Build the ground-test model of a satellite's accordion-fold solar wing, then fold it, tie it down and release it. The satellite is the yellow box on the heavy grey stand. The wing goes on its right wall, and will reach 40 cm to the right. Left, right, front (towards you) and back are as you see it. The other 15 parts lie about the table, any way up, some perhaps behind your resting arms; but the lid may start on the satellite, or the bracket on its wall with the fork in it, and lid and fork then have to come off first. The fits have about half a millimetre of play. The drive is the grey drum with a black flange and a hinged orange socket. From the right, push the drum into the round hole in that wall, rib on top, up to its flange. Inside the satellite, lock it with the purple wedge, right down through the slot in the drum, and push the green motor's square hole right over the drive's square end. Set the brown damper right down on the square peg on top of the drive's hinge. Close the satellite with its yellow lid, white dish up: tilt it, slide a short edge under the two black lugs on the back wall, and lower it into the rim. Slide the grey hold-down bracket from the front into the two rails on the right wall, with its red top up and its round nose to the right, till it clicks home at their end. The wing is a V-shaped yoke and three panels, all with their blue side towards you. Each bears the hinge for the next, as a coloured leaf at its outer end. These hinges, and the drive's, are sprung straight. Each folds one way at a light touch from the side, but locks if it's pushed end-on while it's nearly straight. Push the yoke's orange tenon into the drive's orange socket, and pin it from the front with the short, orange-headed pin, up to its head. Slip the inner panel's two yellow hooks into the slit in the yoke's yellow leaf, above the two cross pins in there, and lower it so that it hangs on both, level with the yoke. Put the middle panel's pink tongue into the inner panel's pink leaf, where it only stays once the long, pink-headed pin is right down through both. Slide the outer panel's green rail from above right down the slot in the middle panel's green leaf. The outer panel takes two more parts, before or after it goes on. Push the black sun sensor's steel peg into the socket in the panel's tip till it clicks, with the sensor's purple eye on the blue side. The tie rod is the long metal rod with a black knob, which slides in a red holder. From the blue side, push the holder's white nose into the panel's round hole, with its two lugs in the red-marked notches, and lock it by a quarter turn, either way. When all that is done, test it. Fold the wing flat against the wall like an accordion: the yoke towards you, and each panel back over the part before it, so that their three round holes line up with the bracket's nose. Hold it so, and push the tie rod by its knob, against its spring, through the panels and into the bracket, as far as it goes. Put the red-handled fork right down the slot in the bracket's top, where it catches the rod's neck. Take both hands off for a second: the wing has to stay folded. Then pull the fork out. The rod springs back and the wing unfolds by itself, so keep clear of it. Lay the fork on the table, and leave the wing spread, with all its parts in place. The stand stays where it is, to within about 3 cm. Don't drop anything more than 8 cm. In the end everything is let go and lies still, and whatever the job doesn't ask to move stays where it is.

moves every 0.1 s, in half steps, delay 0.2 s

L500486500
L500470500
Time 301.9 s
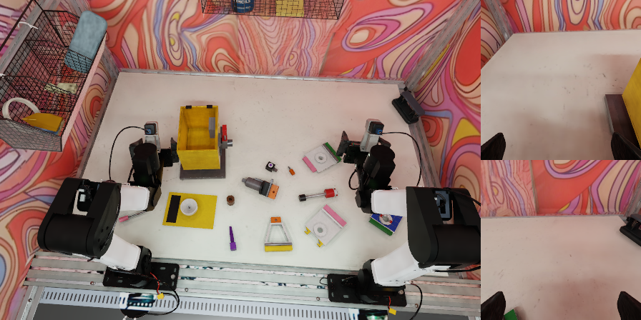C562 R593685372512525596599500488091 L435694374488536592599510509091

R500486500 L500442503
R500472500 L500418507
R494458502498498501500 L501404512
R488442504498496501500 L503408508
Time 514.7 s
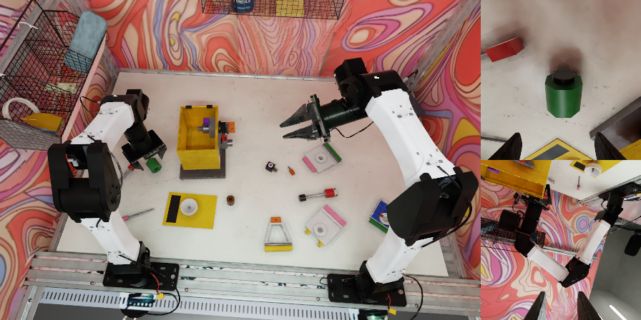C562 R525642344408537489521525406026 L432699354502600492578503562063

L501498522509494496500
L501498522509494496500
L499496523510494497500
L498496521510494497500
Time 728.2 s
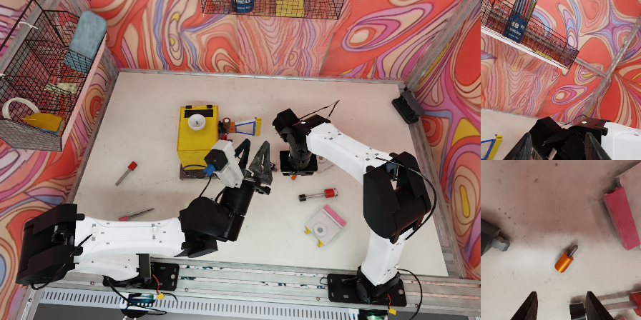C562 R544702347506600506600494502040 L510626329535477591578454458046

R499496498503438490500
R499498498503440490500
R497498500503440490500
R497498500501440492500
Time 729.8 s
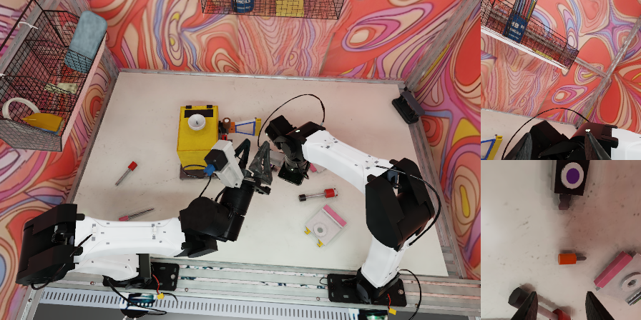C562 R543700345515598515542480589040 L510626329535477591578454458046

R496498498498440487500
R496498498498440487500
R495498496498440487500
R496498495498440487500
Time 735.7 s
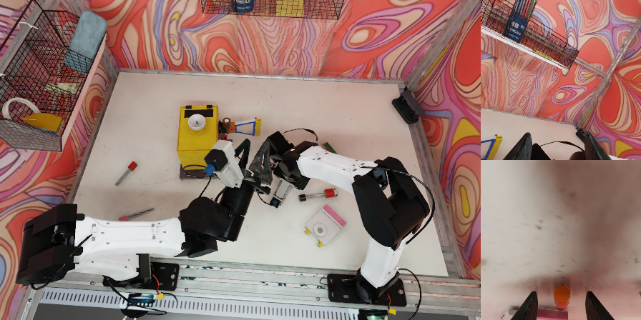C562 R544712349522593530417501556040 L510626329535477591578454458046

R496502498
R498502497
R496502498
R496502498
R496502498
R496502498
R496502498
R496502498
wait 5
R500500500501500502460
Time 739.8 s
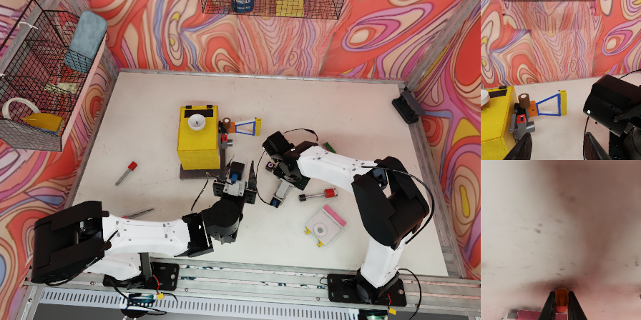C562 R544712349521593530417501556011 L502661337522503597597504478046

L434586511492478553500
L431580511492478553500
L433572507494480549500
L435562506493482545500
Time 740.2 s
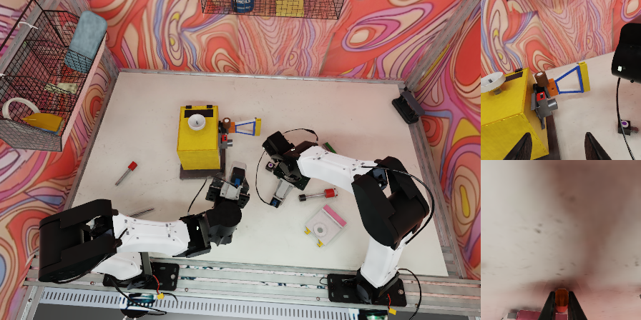C562 R544712349521593530417501556011 L495674338513512598595527484046

R500484500 L444550504496484538500
R500468500 L448540504497484532500
R492446506506500505490 L455534503497486527500
R480424517511502512490 L457528502498486524500
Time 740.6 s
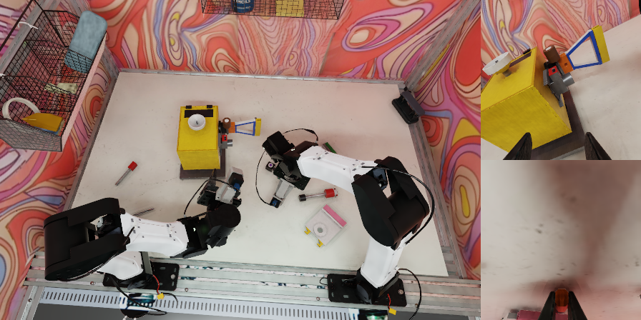C562 R544712348521593529417501556011 L487683339505517598588545488046

R459410532520502520490 L461522501498488521500
R446406542523502528490 L464518502499488518500
R450422537522502526490 L470514503501490514500
R447424536524502529490 L472510503501490512500
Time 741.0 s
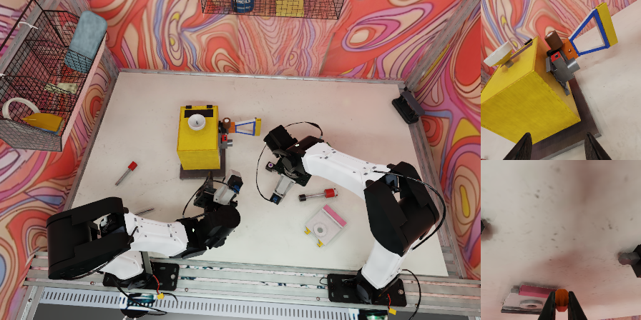C562 R542703350517593533417495556011 L484686339501519598584553489046

R444420539527502533490 L477508502502490509500
R445422540527502533490 L480504503502490506500
R437408546530502537490 L480504503501492504500
R434400549531502539490 L481504504501492504500
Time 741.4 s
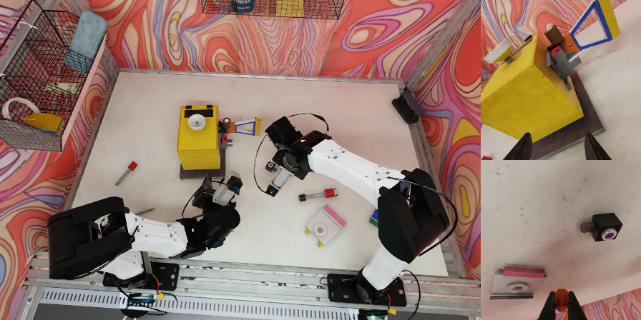C562 R538695353508591540419483556011 L483687338500519598582556489046

R436404545530502537490 L482502503502492503500
R436396542531500539490 L482502503502492503500
R437390539532500541490 L482502503502492503500
R437390536532498541490 L482502503502492503500
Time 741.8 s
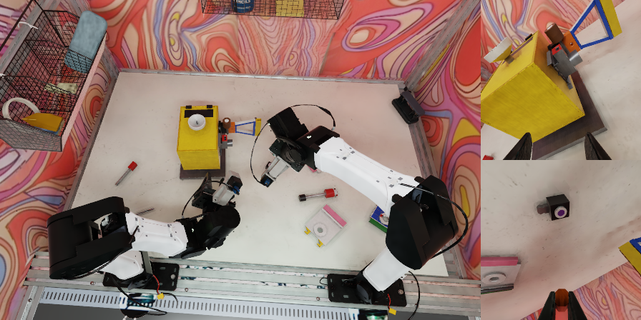C562 R533685357496587549423466554011 L482688339499520598582557490046

R437380536534498542490 L482502503502492503500
R438374533534498542490 L482502503502492503500
R438372531534496542490 L484502502501494502500
R440366527534496542490 L490500500
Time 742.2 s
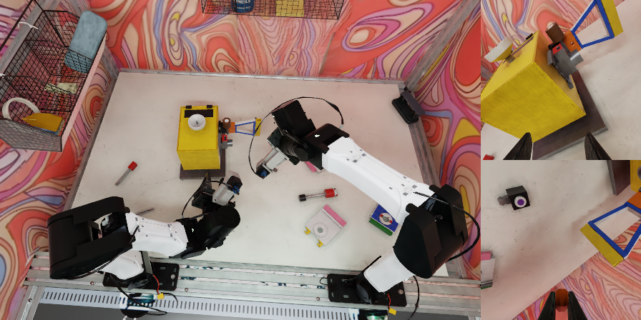C562 R528674360484580557428451549011 L482688339498519598581557490046

R442364523535496544490 L496498501
R445360520535496544490 L498496501
R447356516535494544490
R449350512535494544490
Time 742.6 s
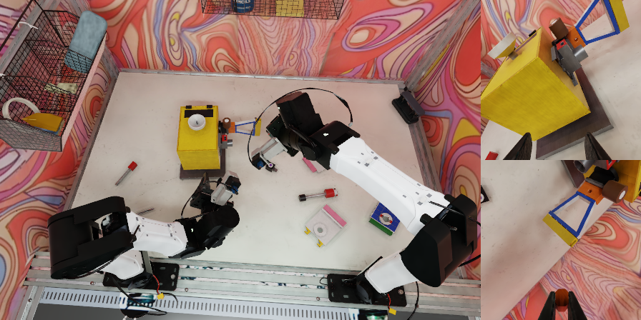C562 R523662362473571565435437542011 L481688339496519598581558492046

R450346510535492544490
R457374509530494537490
R461372504530494537490
R464370499530492537490
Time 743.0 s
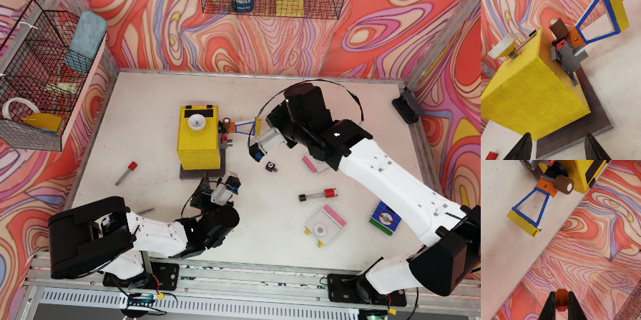C562 R520648363463560571444425534011 L480688339496519598581558492046

R465354496532492541490
R468364497530494537490
R466358495531492539490
R467356492532490541490
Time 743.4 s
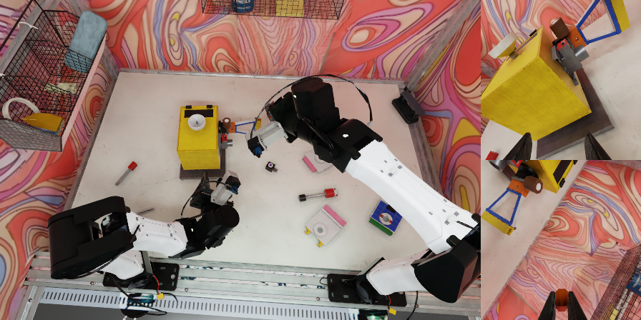C562 R518638362456551574451417527011 L480688339496519598581558492046

R467354489534488542490
R455366506537482547490
R441378521538476552490
R428416538535470551490
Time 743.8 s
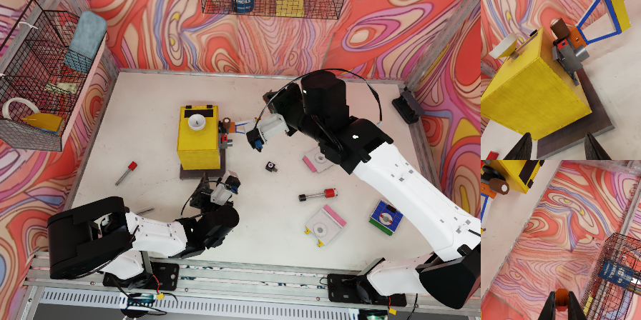C562 R515628361448539576459410518011 L480688339496519598581558492046

R421462551530466545490
R433488547522470533490
R436504542523468531490
R439496532528464534490
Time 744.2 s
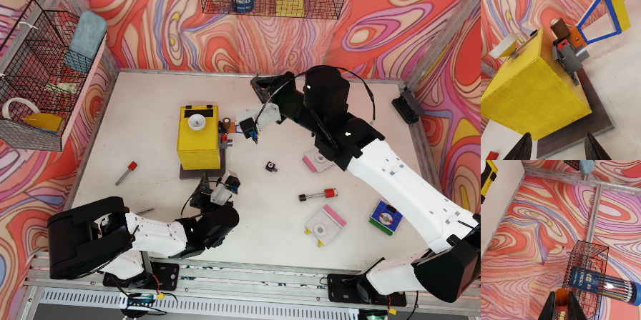C562 R507622366433521571474403504011 L480688339496519598581558492046

R446502528532458536490
R451516521533456535490
R460524507534454532490
R468522494537452530490
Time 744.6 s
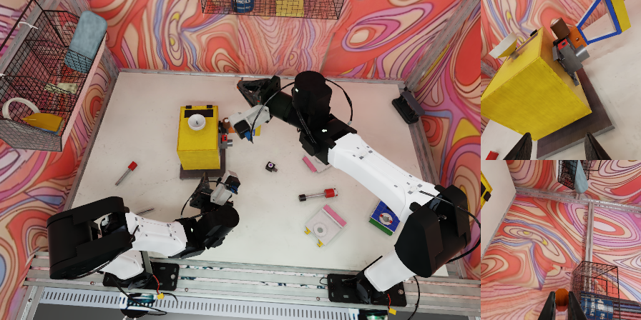C562 R499631372421511561484401496011 L480688339496519598581558492046

R479522478539452529490
R489526468539452526490
R493508468534464522490
R500512463533466518490
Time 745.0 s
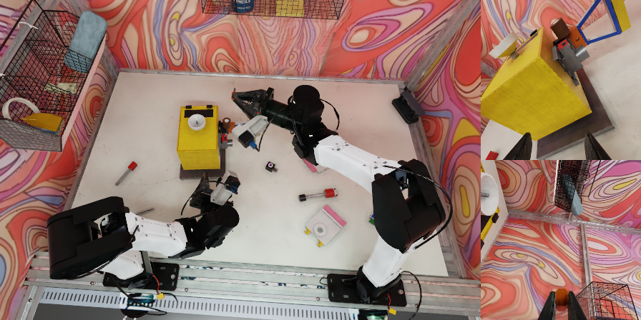C562 R496644373410499544495401486011 L480688339496519598581558492046

R506518458535468517490
R508524464529472513490
R513546468523476508490
R517552465520476507490
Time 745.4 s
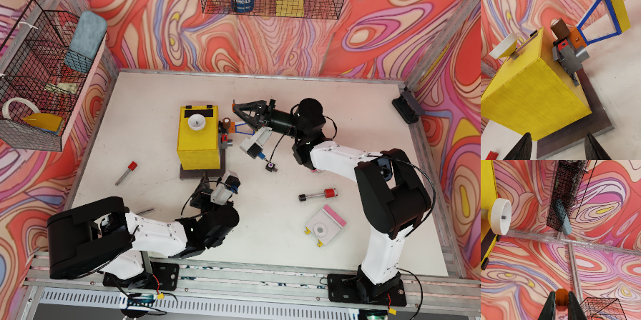C562 R497650368404490527503403475011 L480688339496519598581558492046

R522556462519478506490
R527566483505488504490
R530568500494498502490
R527558513490504503490
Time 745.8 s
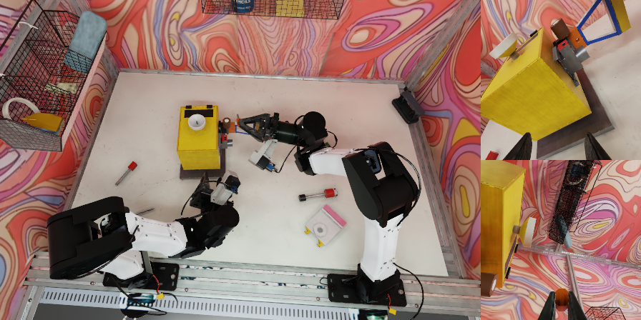C562 R500661364402488517507405471011 L480688339496519598581558492046

R529562523483512500490
R531570529476516498490
R526560528477516499490
R525564534474520499490
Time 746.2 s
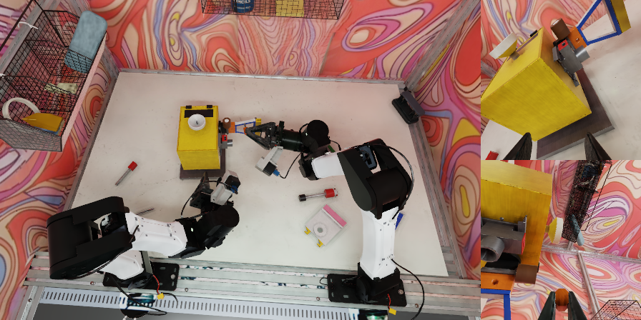C562 R505671365402491519504403478011 L480688339496519598581558492046

R522566533474520499490
R516556528477518499490
R505552526479516498490
R495544524480514500490
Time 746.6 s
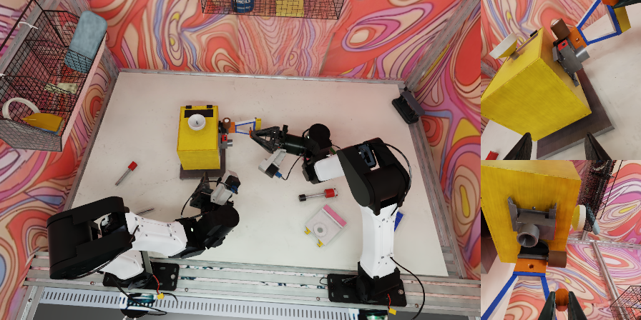C562 R509680368404496527501401488011 L480688339496519598581558492046

R491538519483512500490
R483530517488508501490
R476520515492506503490
R469512513495504504490
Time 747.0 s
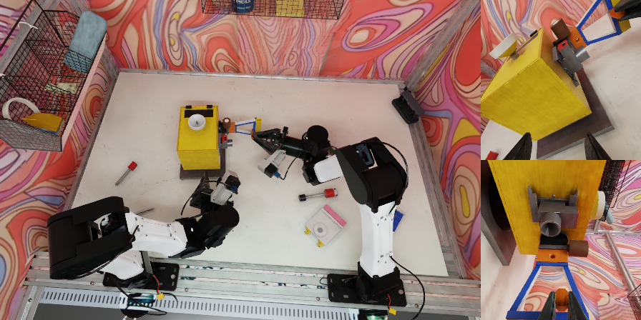C562 R510685371406501533498400496011 L480688339496519598581558492046

R469504513
R471498514
R473498515
R472500516
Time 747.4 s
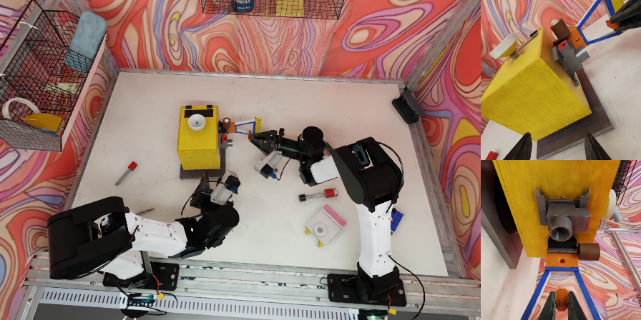C562 R508687372406502534497400499011 L480688339496519598581558492046

R477502512
R483502510
R487500509
R487500509
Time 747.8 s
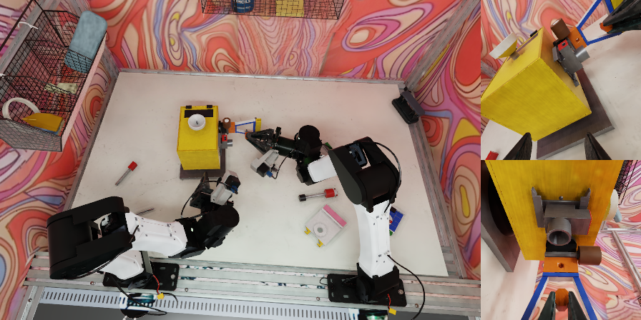C562 R505687372406502535497400499011 L480688339496519598581558492046

R487500509
R487500509
R487500509
R486500508
R489498506
R494492502
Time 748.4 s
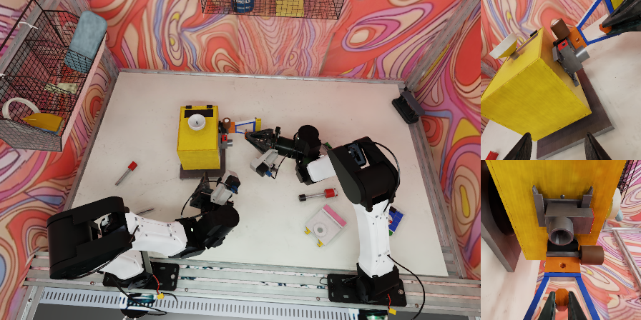C562 R505688373406502535498400500011 L480688339496519598581558492046

R497488502505500504490
R497488502505500504490
R497488502505500504490
R497488502505500504490
R497488502507500502490
R497488502507500502490
R498490501505500504490
